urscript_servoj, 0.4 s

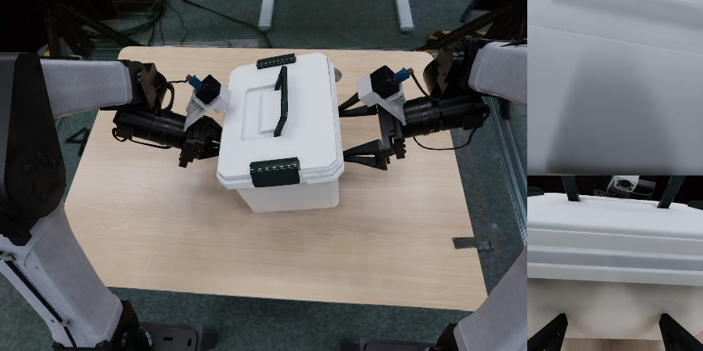R joints -2 117 80 -66 -67 -103, 347 -89 136, -5 93 -38, 100 4 -2, 86. L joints 3 116 71 -56 66 85, 333 92 101, -3 -91 -41, -96 -8 26, 0. Camera 45 6 584, 44 6 -90, 7 -100 -4
servoj([-0.0414, 2.0361, 1.3942, -1.1537, -1.1706, -1.7951]) # right
rq_move(23) # right
servoj([0.0503, 2.0174, 1.2410, -0.9703, 1.1462, 1.4795]) # left
rq_move(255) # left

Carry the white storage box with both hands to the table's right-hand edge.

servoj([-0.0959, 2.0533, 1.3569, -1.1401, -1.1805, -1.8637]) # right
rq_move(25) # right
servoj([-0.0858, 2.1487, 1.3719, -0.9681, 1.3316, 1.4977]) # left
